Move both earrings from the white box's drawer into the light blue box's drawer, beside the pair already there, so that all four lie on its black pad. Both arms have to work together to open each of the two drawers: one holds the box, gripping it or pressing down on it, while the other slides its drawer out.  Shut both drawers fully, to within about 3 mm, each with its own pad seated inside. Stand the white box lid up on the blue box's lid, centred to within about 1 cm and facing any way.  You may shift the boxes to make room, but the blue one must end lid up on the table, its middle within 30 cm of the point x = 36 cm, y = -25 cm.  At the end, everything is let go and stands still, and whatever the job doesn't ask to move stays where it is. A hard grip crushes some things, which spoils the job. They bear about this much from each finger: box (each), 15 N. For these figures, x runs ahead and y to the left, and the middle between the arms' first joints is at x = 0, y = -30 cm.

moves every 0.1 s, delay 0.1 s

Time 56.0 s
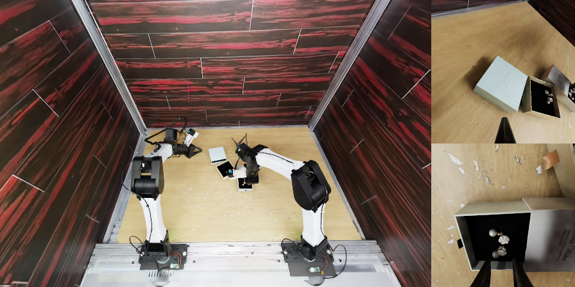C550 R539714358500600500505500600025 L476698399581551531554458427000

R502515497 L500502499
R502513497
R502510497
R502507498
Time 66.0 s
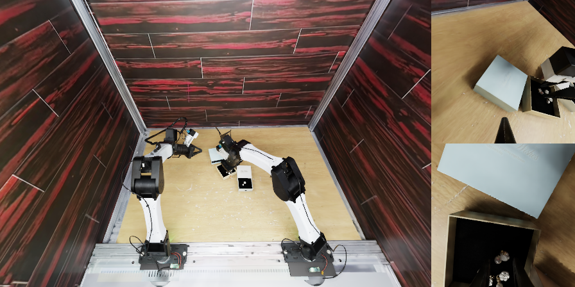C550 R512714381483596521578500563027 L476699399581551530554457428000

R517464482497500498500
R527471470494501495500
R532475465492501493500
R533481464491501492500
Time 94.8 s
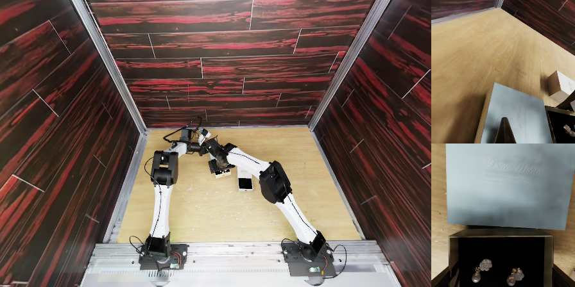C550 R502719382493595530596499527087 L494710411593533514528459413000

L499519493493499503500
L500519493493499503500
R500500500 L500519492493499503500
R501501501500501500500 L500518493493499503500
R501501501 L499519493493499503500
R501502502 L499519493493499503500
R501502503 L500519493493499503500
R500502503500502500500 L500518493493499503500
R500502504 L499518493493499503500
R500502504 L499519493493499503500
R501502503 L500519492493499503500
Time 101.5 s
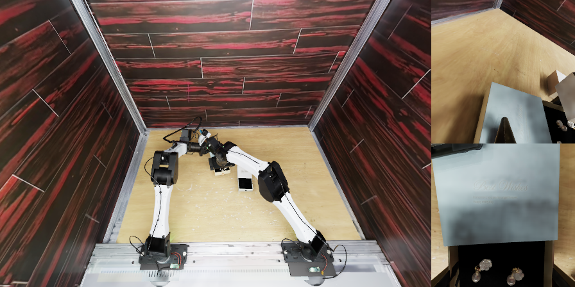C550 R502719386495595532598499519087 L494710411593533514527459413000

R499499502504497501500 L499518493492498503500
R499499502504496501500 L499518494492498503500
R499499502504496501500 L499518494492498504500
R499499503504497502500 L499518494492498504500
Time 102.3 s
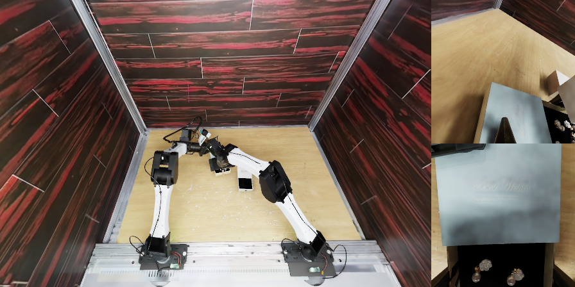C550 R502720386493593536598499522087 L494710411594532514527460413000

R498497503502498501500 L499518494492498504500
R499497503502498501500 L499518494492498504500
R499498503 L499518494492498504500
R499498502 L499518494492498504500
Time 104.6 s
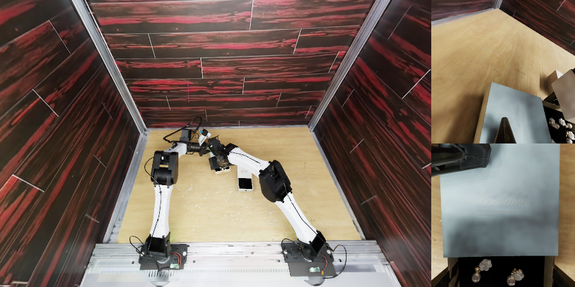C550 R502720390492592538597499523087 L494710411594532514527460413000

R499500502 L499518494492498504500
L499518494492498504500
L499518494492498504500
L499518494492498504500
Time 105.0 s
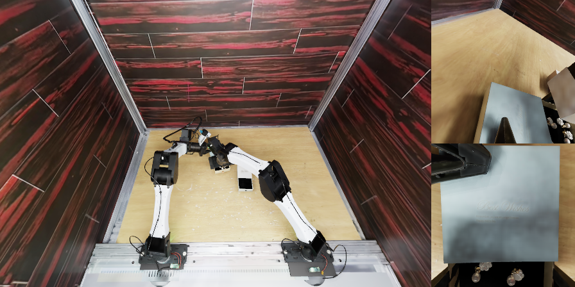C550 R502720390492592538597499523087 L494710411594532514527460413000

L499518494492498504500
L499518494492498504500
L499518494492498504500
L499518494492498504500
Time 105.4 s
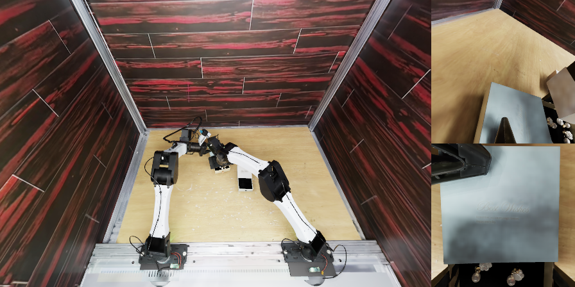C550 R502720390492592538597499523087 L494710411594532514527460413000

L499518494492498504500
L499518494492498504500
L499518494492498504500
L499518494492498504500
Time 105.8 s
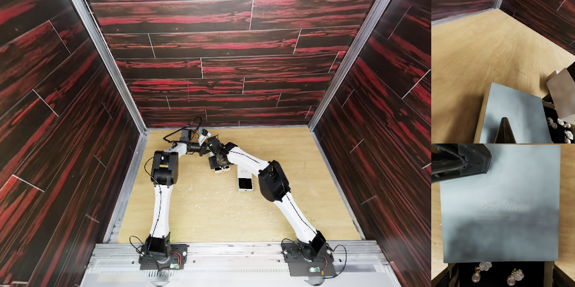C550 R502720390492592537597499523087 L494710411594532514527460413000

L499518494492498504500
R499500499500500500514 L499518494492498504500
R499500499500500500507 L499518494492498504500
L499518494492498504500
L499518494492498504500
L499518494492498504500
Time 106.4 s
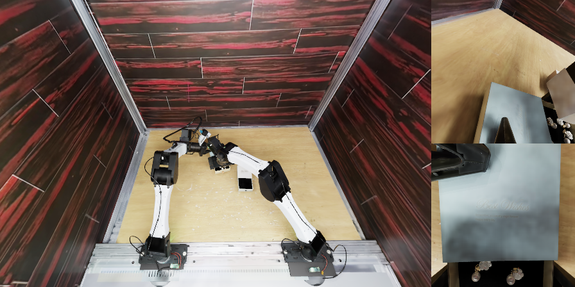C550 R502720390492593537597499523093 L494710411594532514527460413000

L499518494492498504500
R499497500 L499518494492498504500
R499495500 L499518494492498504500
R499491499 L499518494492498504500
R500489498 L499518494492498504500
R501486497 L499518494492498504500
R501482496 L499518494492498504500
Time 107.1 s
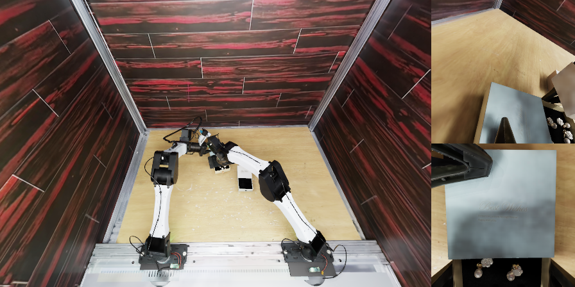C550 R502718390492593537597499523093 L494710411594532514527460413000

R500478496 L499518494492498504500
R500475496 L499518494492498504500
R500478496 L499518494492498504500
R500483497 L499518494492498504500
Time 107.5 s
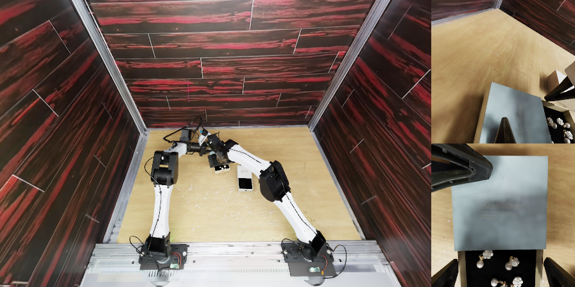C550 R502714390493593537597498523093 L494710411594532514527460413000

R501487497 L499518494492498504500
R500487498 L499518494492498504500
R499487499 L499518494492498504500
R498487499 L499518494492498504500
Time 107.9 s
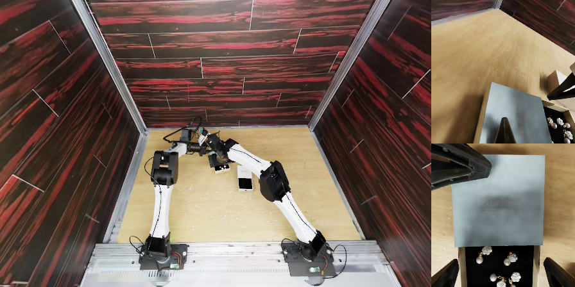C550 R502714389494593535597498523093 L494710411594532514527460413000

R499487500 L499518494492498504500
R499487501502501502500 L499518494492498504500
R499487501502501502500 L499518494492498504500
R499489501 L499518494492498504500
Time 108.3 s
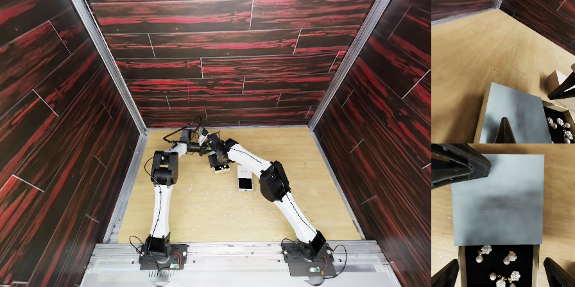C550 R502713389493593536597498523093 L494710411594532514527460413000

R500492501 L499518494492498504500
R500497501 L499518494492498504500
R500502500 L499518494492498504500
R500504500 L499518494492498504500
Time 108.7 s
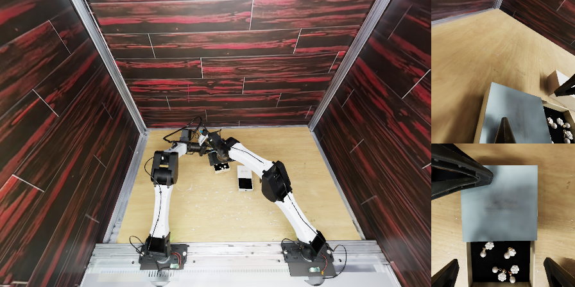C550 R502710389492592537597499523093 L494710411594532514527460413000

R501504500 L499518494492498504500
R501504500 L499518494492498504500
R500504500 L499518494492498504500
R500504500 L499518494492498504500
R501504500 L499518494492498504500
R501504500 L499518494492498504500
R500504500 L499518494492498504500
R502497493504500500495 L499518494492498504500
R504490487507500501495 L499518494492498504500
R505482476514499503495 L499518494492498504500
R499468475523499508495 L499518494492498504500
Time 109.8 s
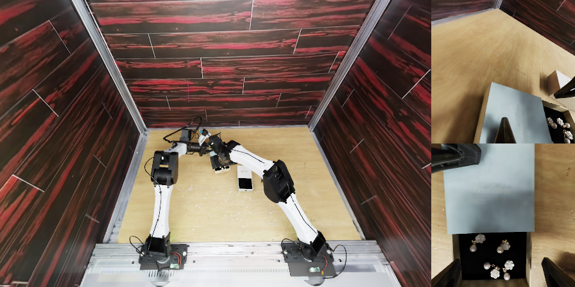C550 R507714383496593537597495523088 L494710411594532514527460413000

R495467474530499511495 L499518494492498504500
R492471479533500513495 L499518494492498504500
R491488486532501513495 L499518494492498504500
R492500492530502512495 L499518494492498504500
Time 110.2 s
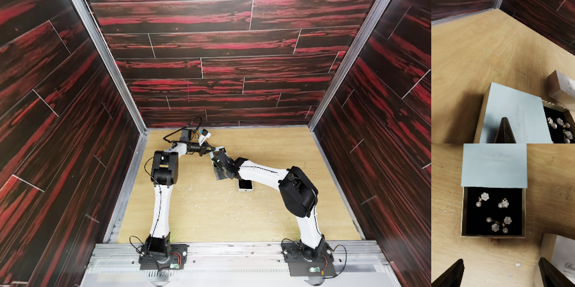C550 R509709369489581557596495526080 L494710411594532514527460413000

R492500501523502511495 L499518494492498504500
R491498509518502509495 L499518494492498504500
R488494515514502509495 L499518494492498504500
R490498514511502507495 L499518494492498504500
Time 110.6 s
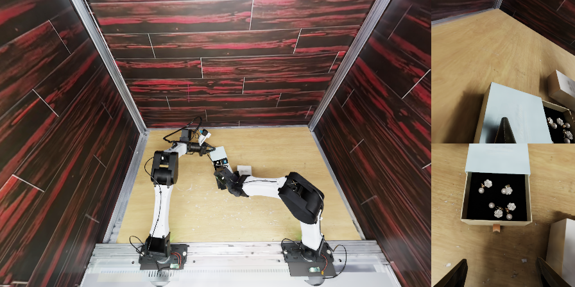C550 R508713368485570570597497524073 L494710411594532514527460413000

R494507510507501504495 L499518494492498504500
R498512506504500501495 L499518494492498504500
R499516504502500499495 L499518494492498504500
R500517504501500498495 L499518494492498504500
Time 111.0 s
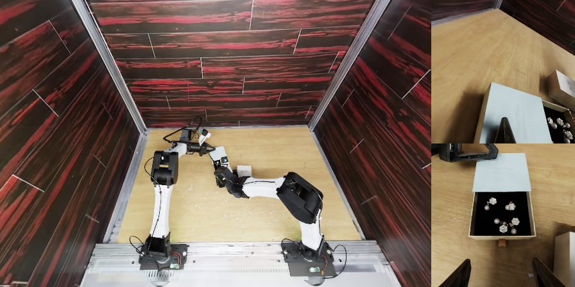C550 R506713370482566573597501523066 L494710411594532514527460413000

R500518504501500498495 L499518494492498504500
R500519504501500498495 L499518494492498504500
R500518504501499498495 L499518494492498504500
R500516504501499498495 L499518494492498504500
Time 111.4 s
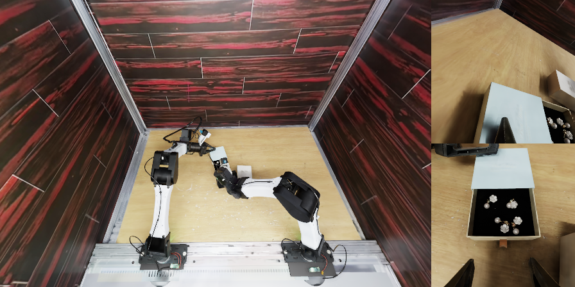C550 R506716370482565574597501523058 L494710411594532514527460413000

R501514503501499498495 L499518494492498504500
R501512502500499498495 L499518494492498504500
R502512501500499498495 L499518494492498504500
R502512501500499497495 L499518494492498504500
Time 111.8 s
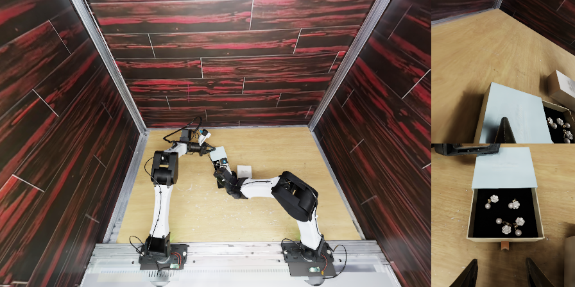C550 R505716371481565574597501524051 L494710411594532514527460413000

R502512501500499497495 L499518494492498504500
R502511500500500497495 L499518494492498504500
R502506500500500498495 L499518494492498504500
R502501501500500499495 L499518494492498504500
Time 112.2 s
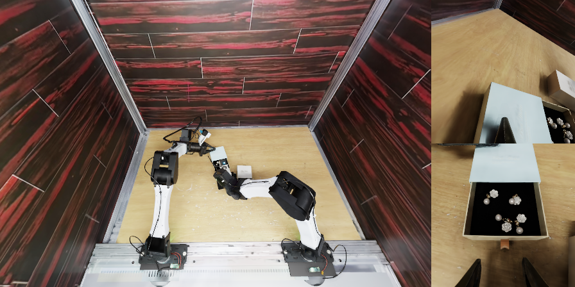C550 R505720371482566573597499524044 L494710411594532514527460413000

R501498501501500500495 L499518494492498504500
R501498501501501500495 L499518494492498504500
R500499501500501500495 L499518494492498504500
R500499501500500500495 L499518494492498504500
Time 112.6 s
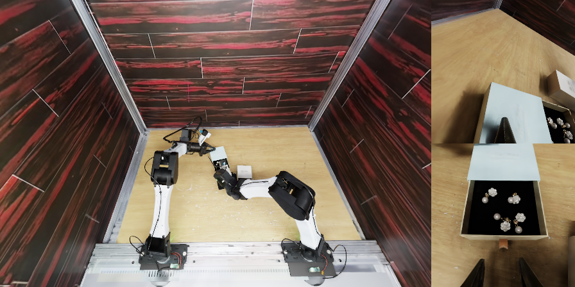C550 R506720371482565574597498524038 L494710411594532514527460413000

R499499500500500501495 L499518494492498504500
R499499500500500501495 L499518494492498504500
L499518494492498504500
L499518494492498504500
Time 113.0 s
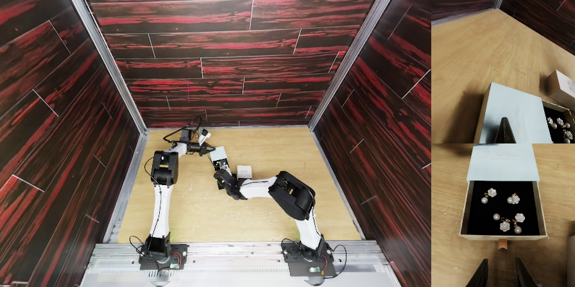C550 R506720371483565574597498524030 L494710411594532514527460413000

L499518494492498504500
L499518494492498504500
R499500503500500501515 L499518494492498504500
R499500507500500500515 L499518494492498504500
R499501510500500500508 L499518494492498504500
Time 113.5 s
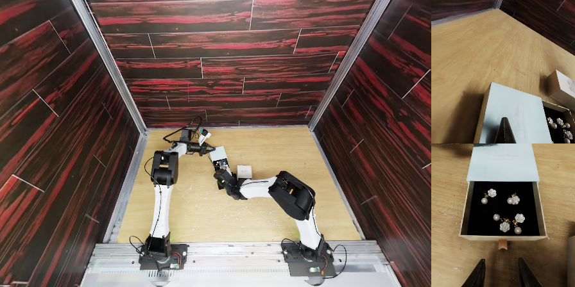C550 R506719371483565574597498524045 L494710411594532514527460413000

R497501512 L499518494492498504500
R494500514 L499518494492498504500
R492499515 L499518494492498504500
R491499516 L499518494492498504500
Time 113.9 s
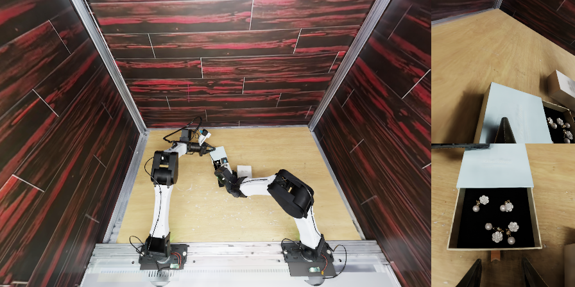C550 R507720376484564575598498522045 L494710411594532514527460413000

R491500516 L499518494492498504500
R491502516498497500500 L499518494492498504500
R492502516498497499500 L499518494492498504500
R493503515498497499500 L499518494492498504500
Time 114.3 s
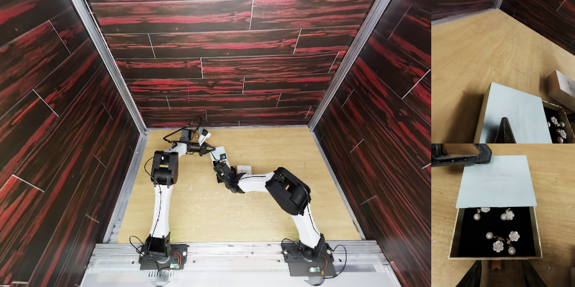C550 R505719382483564575598500522045 L494710411594532514527460413000

R493503515498498499500 L499518494492498504500
R492503515497498498500 L499518494492498504500
R492503514497497498500 L499518494492498504500
R494504509497497498500 L499518494492498504500
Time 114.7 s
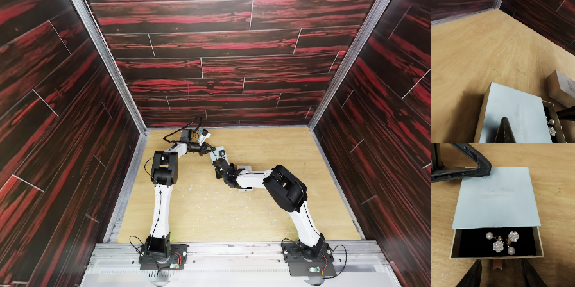C550 R503718387483563576598500522045 L494710411594532514527460413000

R496505507497497498500 L499518494492498504500
R495505506497497498500 L499518494492498504500
R494505507498498499500 L499518494492498504500
R495504506498498499500 L499518494492498504500
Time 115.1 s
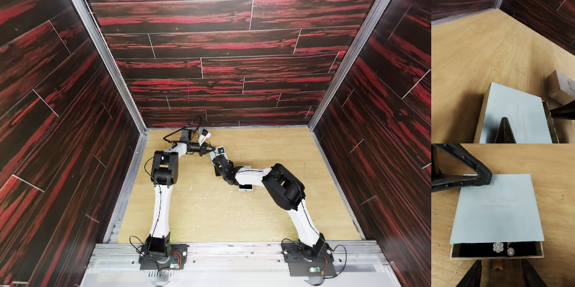C550 R502719390483564575598499522045 L494710411594532514527460413000

R495504506498498499500 L499518494492498504500
R495503507498498499500 L499518494492498504500
R495503508498497499500 L499518494492498504500
R496503505498497499500 L499518494492498504500
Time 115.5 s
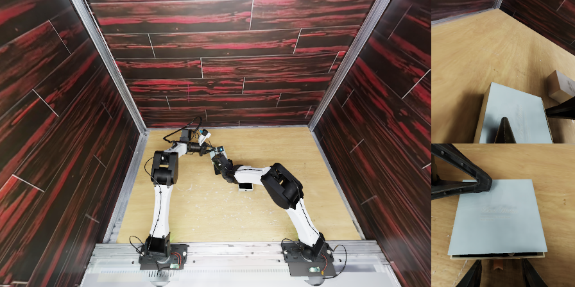C550 R502719392483564575598500522045 L494710411594532514527460413000

R496504502498497499500 L499518494492498504500
R496504501498498499500 L499518494492498504500
R496503501 L499518494492498504500
R496503501 L499518494492498504500
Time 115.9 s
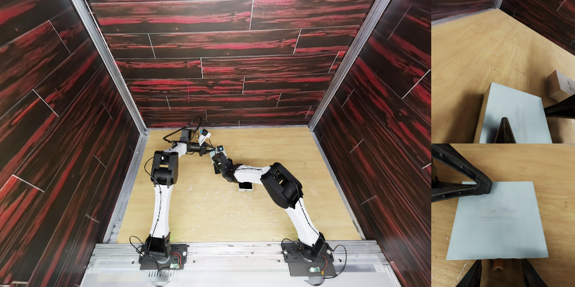C550 R502719393483564575597499522045 L494710411594532514527460413000

R496502501 L499518494492498504500
R497502501 L499518494492498504500
R498501501 L499518494492498504500
L499518494492498504500
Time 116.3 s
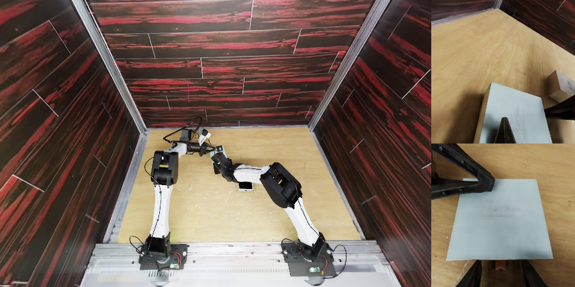C550 R501720393483566574597499524045 L494710411594532514527460413000

L499518494492498504500
L499518494492498504500
L499518494492498504500
L499518494492498504500
R499498501 L499518494492498504500
L499518494492498504500
L499518494492498504500
L499518494492498504500
R500499498 L499518494492498504500
R501500495 L499518494492498504500
R502492492 L499510497496499502500
R503485489 L500501500500500500500
R504475485 L500494500
R504463482 L500487499
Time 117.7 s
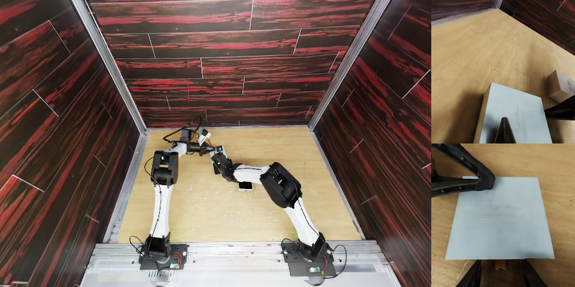C550 R502720392483566573597498524045 L494710411594532514527460413000

R511455473 L500475499
R517455464500502500500 L499464499
R523469453499504499500 L510461491500500502500
R526481450498506498500 L521458482501501502500
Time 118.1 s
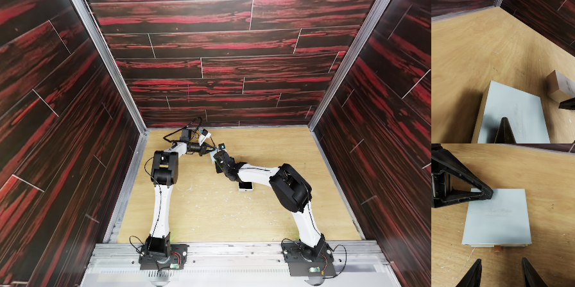C550 R504707386481564574597500524045 L494711410593535513528456415000

R526492456498507498500 L526456480503502501500
R528496460498508498500 L532457478504503501500
R528495462499510499500 L532458480506503502500
R530494461500510499500 L532458479507503502500
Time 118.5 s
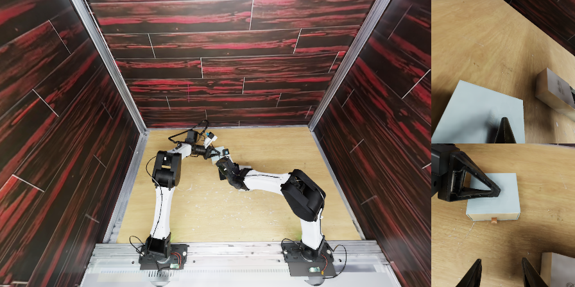C550 R510707374485567573598499520045 L504711400591541507528452417000

R523493470501508499500 L523457489508502500500
R524494470501509499500 L524459489508502500500
R526497469501510499500 L525460488508502501500
R531499462500510499500 L530462482507502501500
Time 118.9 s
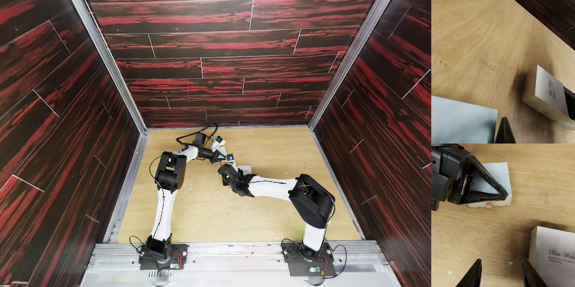C550 R514706366489566574599499515045 L512712393588547503528453417000

R526498469501508499500 L526461487508502500500
R527498470501509499500 L528462486507503499500
R529500469502510499500 L528462489508502498500
R533504463501510498500 L531461487508502498500
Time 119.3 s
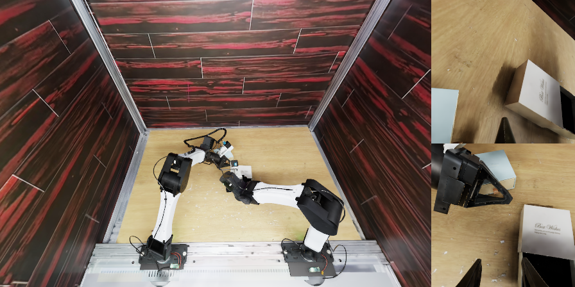C550 R519707358493566575600500510045 L521716384585553497528451417000

R536507460502511498500 L530462489509501496500
R537509462502511498500 L532460492511501494500
R535509467502510498500 L527460497511501493500
R532512474502509498500 L521460505512500491500
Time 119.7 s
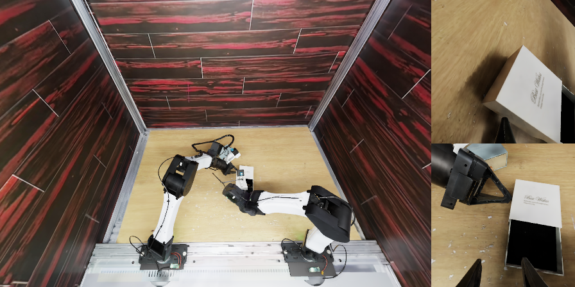C550 R526710347497567574600500504045 L528720375582557493528450418000

R528513481503508499500 L517460510513499491500
R525513485503507499500 L514463510512499491500
R521510488504506499500 L513466509510499492500
R515508493504504499500 L511468508509499493500
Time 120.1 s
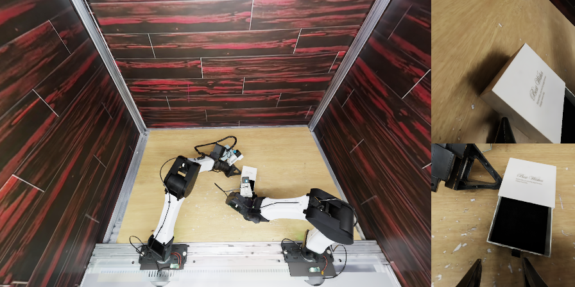C550 R531715343501567574600499499045 L531720375583556496528453416000

R513508496503503499500 L509470508508500493500
R513509497503503498500 L508473507507500494500
R514511497502503497500 L507475507507500494500
R514512497502503497500 L507477507507500495500
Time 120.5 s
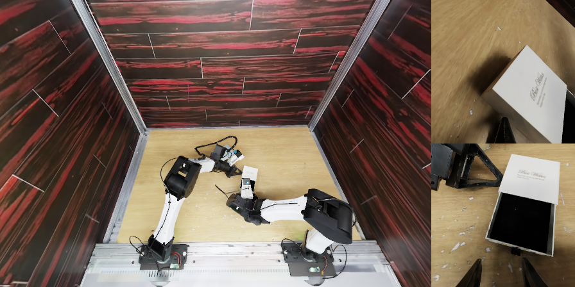C550 R530717343500566575600502499045 L532720375584555497527454415000

R514512498502503496500 L507479506506500495500
R514509497502502496500 L506479506506500495500
R514506496502502496500 L506479506505500495500
R515504496502502496500 L505479506505500496500
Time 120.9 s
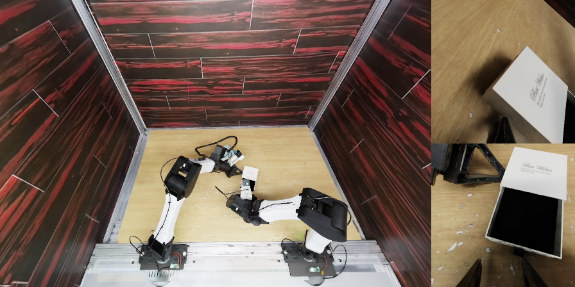C550 R530719343499566575600502499045 L532720375584554498527455415000

R515503496501502496500 L505479506504500496500
R515503496501502495500 L505479506504500496500
R516504495501502495500 L505479506504500496500
R514502496501502496500 L505479506504500496500
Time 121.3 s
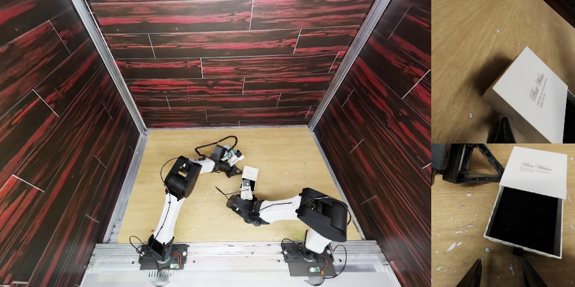C550 R531720343500565576600501499045 L532720375584554498527455415000

R509500497501502497500 L505480506505500496500
R504498499 L504480506505500496500
R502497499 L504480506505500496500
R500497500 L503481505504501496500
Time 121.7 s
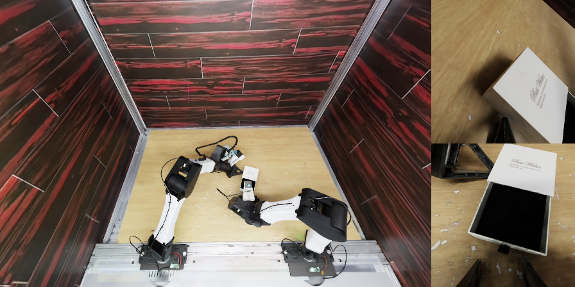C550 R534721342504565576600498497045 L533720375585553499527455415000

R499498500 L502483505504501497500
R499498500 L502487503503501498500
R498498500 L501492502
R498498500 L501496502
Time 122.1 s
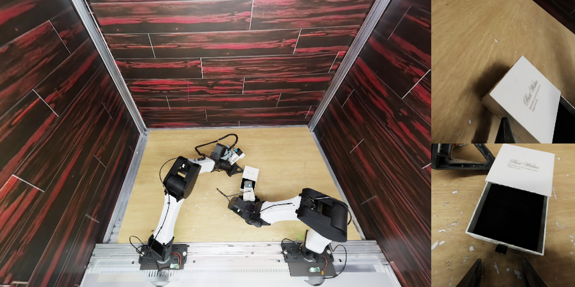C550 R534720342504565576600498496045 L533716376585552500526457414000

L501497502
L501498501
hold
L499502498
